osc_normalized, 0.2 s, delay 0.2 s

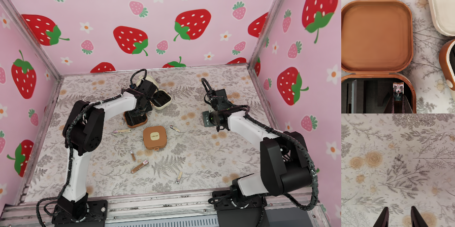R 331 -243 92, 52 5 -85, 9 -100 0, 29. L 448 83 34, 46 15 -88, 30 -95 0, 11. Camera -136 -45 849, 56 -2 -83, -7 -100 -2

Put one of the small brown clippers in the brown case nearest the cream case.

[0.000, 0.000, 0.000, 0.000, 0.000, 0.000, 0.35, -0.015, -0.007, 0.003, 0.000, 0.000, 0.000, 0.87]
